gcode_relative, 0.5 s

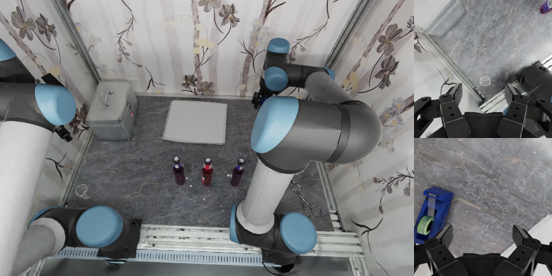R 566 -268 177, -3 -3 -100, -67 74 0, 85. L 240 435 366, 0 0 -100, -64 -77 0, 61. Camera -141 -14 935, 55 0 -83, 3 -100 2

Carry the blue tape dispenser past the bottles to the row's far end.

T1 G91 G1 X68.7 Y-51.7 Z-34.0 A0.1 B-0.7 C-9.9 S85.0
T2 G91 G1 X0.0 Y0.0 Z0.0 A0.0 B0.0 C0.0 S60.8
